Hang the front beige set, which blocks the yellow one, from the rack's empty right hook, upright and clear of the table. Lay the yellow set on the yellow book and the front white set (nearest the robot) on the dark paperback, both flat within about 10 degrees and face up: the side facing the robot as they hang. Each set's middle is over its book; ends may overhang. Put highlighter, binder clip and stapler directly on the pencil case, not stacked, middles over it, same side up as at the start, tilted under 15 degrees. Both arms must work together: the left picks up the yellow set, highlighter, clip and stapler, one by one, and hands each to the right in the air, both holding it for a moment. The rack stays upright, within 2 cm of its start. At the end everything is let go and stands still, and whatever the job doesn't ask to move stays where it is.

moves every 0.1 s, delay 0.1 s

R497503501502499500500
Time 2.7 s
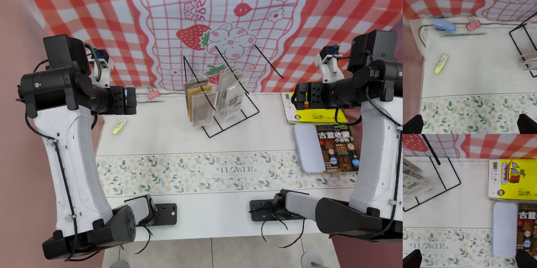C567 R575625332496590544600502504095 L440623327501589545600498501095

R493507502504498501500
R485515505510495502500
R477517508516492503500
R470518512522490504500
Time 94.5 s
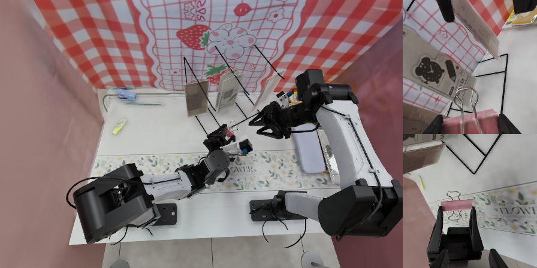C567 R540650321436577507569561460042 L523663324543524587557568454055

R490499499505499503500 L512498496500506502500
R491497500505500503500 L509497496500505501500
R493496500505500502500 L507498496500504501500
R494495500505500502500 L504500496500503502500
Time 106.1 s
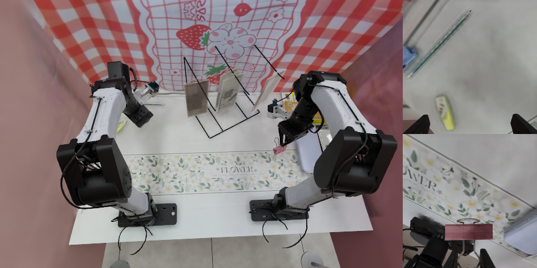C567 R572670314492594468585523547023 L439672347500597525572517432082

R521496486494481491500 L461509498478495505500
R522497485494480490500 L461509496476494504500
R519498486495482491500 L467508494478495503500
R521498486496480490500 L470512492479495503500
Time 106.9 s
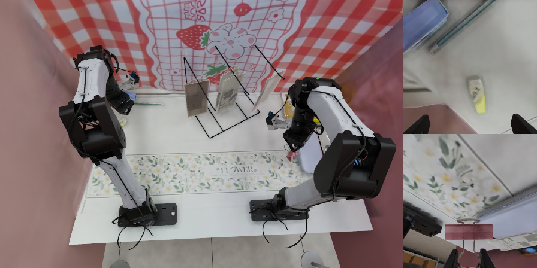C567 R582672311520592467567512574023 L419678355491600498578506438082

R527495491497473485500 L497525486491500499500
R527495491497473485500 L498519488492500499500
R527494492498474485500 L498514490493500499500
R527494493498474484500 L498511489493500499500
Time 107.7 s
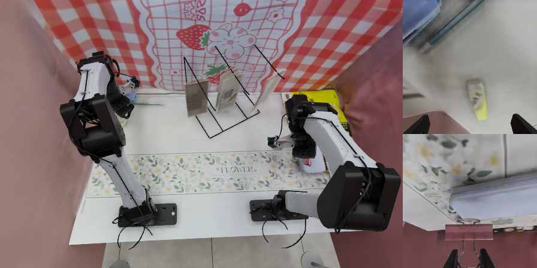C567 R594675306552584486526500597023 L418683354491600496578505438082

R525498499498478485500 L499510487492499499500
R523505500498484488500 L499509488493499499500
R521509501498489490500 L499509488492499499500
R518507502498493492500 L499509488492499499500
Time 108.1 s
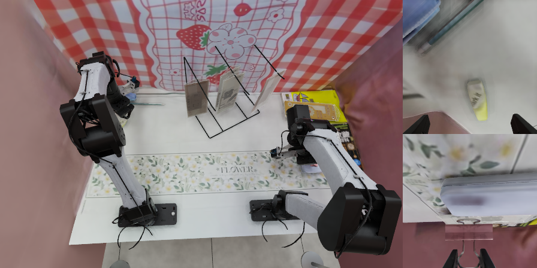C567 R598678305561579497506499600023 L418683354491599496578505438082

R515505502499496493500 L499509488492499499500
R513504501499498494500 L499508488493499499500
R512504499499499495500 L499508488493499499500
R511505498498499495500 L499506489494499499500
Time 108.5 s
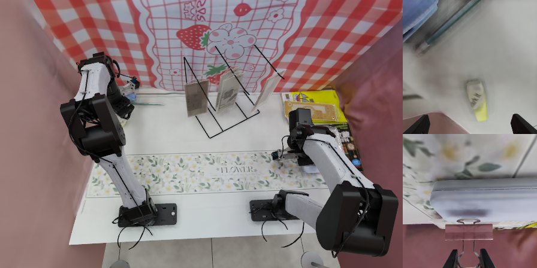C567 R601681306563578501502498600023 L418684354491599495578504438082

R511504497498500495500 L500505489494500499500
R509502496497500495500 L500505489494500499500
R509502496497500496500 L500505489494500499500
R510502495497500496500 L500505489494500499500
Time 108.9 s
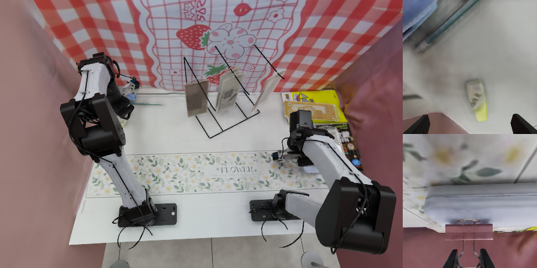C567 R602684307563577502501497600023 L417684354491599495578504438082

R509502494497500496500 L500505489494500499500
R508500494497500496500 L500505491495500499500
R506498495497500496500 L500503494496500499500
R506497495497501496500 L500501497
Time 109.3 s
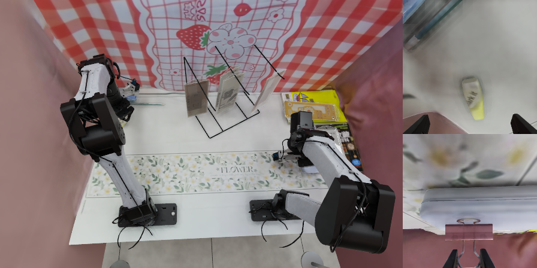C567 R603685307564577502500497600023 L417686351492599490578501438082

R506497494497501496500
R506497493497501496500
R506497493497501496500 L499498501
R506497493497501496500 L499498502
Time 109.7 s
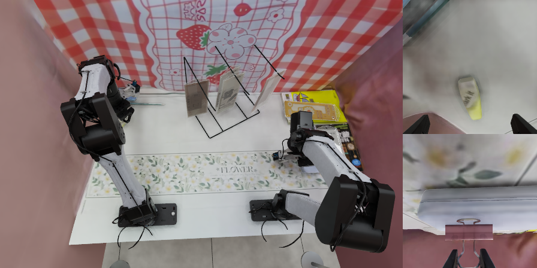C567 R603685307564577502500497600023 L418686350492599489578499438082

R506497493497501496500 L499498502
R505497493496501496500 L500499502
R505497493496501496500 L500499502
R505497492496501497500 L500499502
R505496493497501497500 L499498502
R505496493497501497500 L500499502
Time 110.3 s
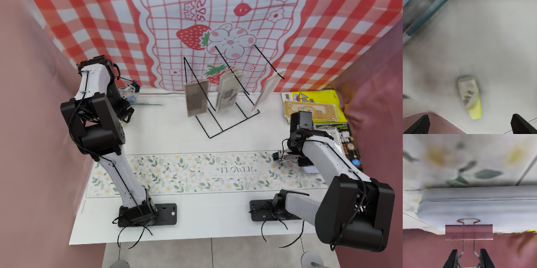C567 R603685307564577502501497600023 L417686350492599489578499438082

R505496493497501497518 L500499502501500501495
R505496493497501497518 L499499502501500501495
R505496493497501497512 L499504502501499501490
R505496493497501497500 L499509502501498500490
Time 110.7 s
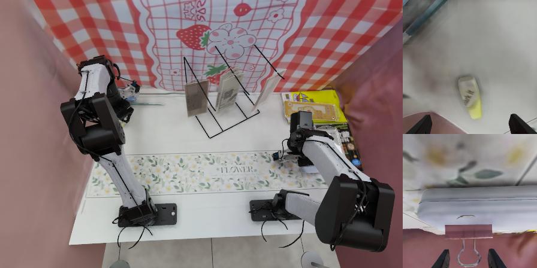C567 R603685307564577502501497600040 L417686350492599489578499438076

R504495494497500497500 L499518501501497500490
R502494494497500498500 L499525500501497500490
R497485496 L499529499501497500490
R493476497 L498526502502497500490
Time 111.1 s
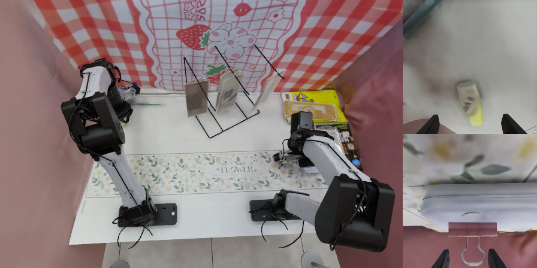C567 R604685306565576500501499600040 L417690350492599488579499438061

R494477500 L498518504502498501494
R493476500 L499511505503498501500
R494480497 L500508503
R493479497 L500507501
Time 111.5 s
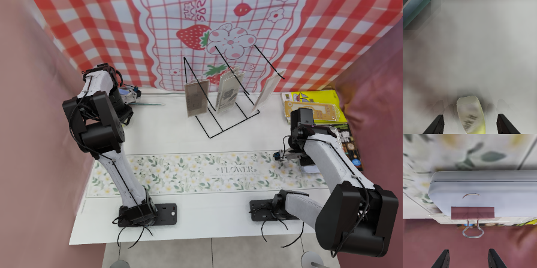C567 R602679306565576500500500600040 L417695350492599488579499439054

R494480498 L500506501
R495483498 L500505501
R496486498 L500505500
R497486499 L501505499
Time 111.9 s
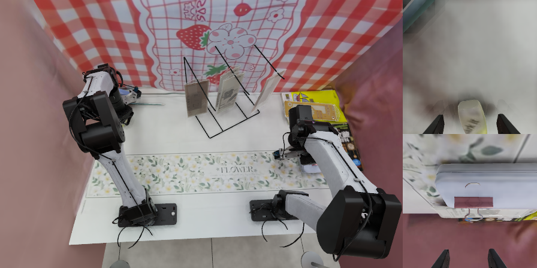C567 R601675306565576499501501600040 L416696350492599489579500439054

R496486499 L501504499
R496485500 L501504500
R497486500 L501503500
R498489500 L501503500
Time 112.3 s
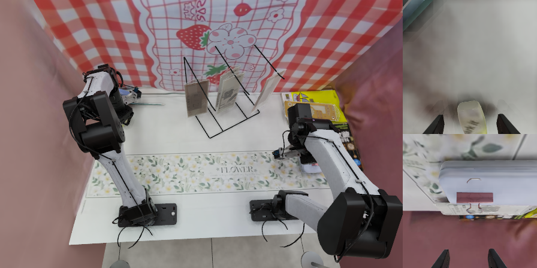C567 R600673305565576499501501600040 L417696350492599489579500439054

R499491500 L501503500
R499493500 L501503500
R499493501 L501503500
R499493502 L501503499
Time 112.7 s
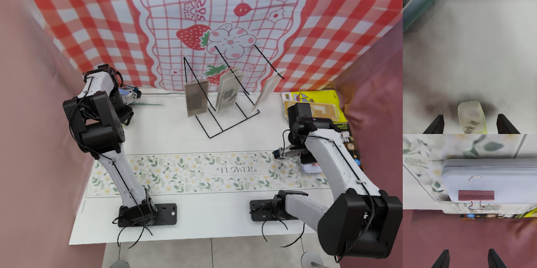C567 R599672305565576498501502600040 L416696350491599490579500439054

R500493502 L501503499
R500493502
R500493502
R500493502
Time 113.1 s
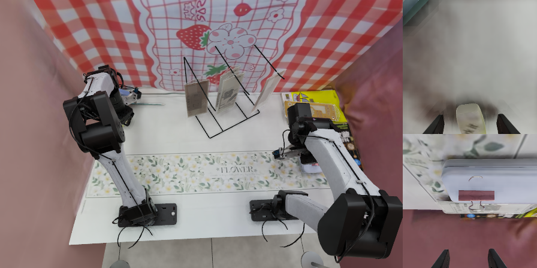C567 R599672305565576498501502600040 L417697350492599489580500440054

R500493502
R500494502
R499496501
hold
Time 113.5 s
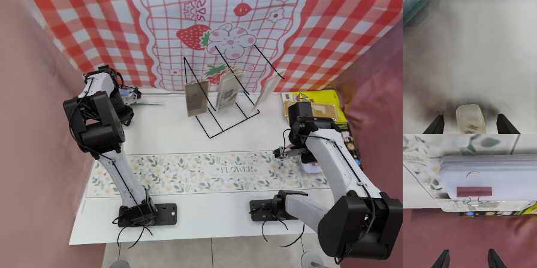C567 R599670306566575499501500600040 L417697350491599490580501440054

hold
hold
L500499500500500500495
L500499500500500500495
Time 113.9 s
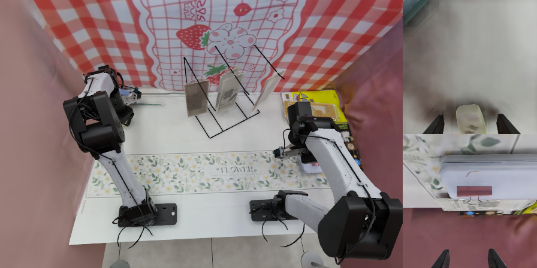C567 R599670305566575499502500600040 L417697350491599490580501440053

L500499501500500500490
L500499501500500500490
L500499501500500500490
L500499501500500500490
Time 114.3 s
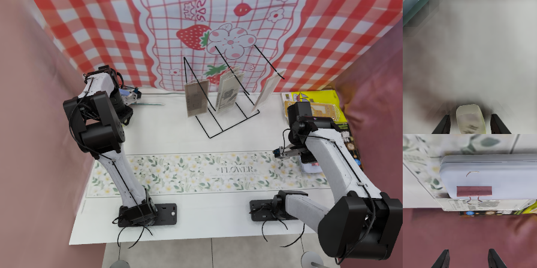C567 R599670305566575499502500600040 L417697350491599490580501440040

L500499500500500500490
L500499500500500500490
L500499501500500500490
L500499501500500500490
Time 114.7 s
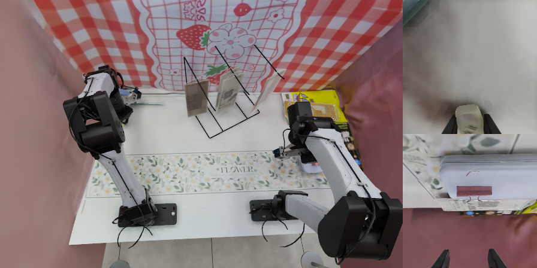C567 R599670305566575499502500600040 L417697350491599490580501440026

L500499501500500500490
L500499500500500500495
L500499500500500500495
L500499500500500500495
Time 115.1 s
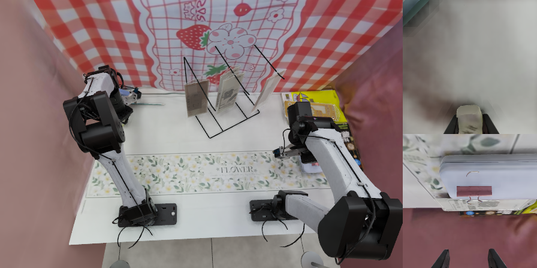C567 R599670305566575499502500600040 L417697350491599490580501440024

L500499500500500500505
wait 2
R495499501502500501511 L500495502
R489498501504500503511 L500491503502500500500
R475494502509502508506 L499480504504500501500
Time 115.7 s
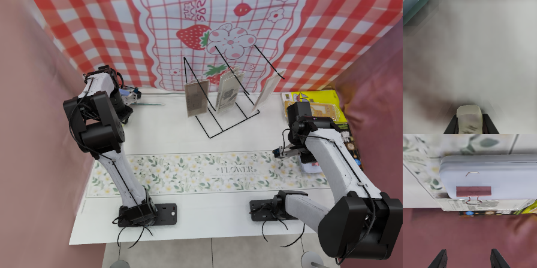C567 R598670306566575500501499600047 L417697350492599489580501440024

R464492502512503512500 L499470506506501501500
R470495500510504512500 L499470506506501501500
R467497498510505514500 L503460506506499501500
R463498496510506516500 L507454505506497499500
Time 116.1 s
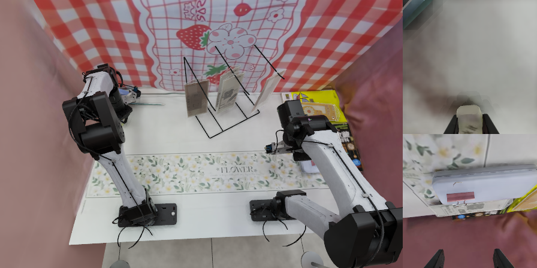C567 R590666308561579510500487599050 L417694350491599490580501441024

R464497498509505514500 L509458503505497499500
R462496499511505516500 L518459499503493495500
R460495498512507517500 L528462495502489492500
R464497498510506515500 L529467495502490492500
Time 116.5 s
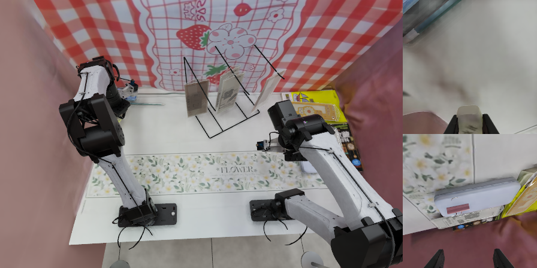C567 R579664309551584519503476597050 L418686351493599492583501445024

R462495499511506516500 L535467493502487490500
R460495500512507517500 L538465493502485489500
R465495500510506515500 L534468495502486490500
R462494501511507517500 L538467494502485489500
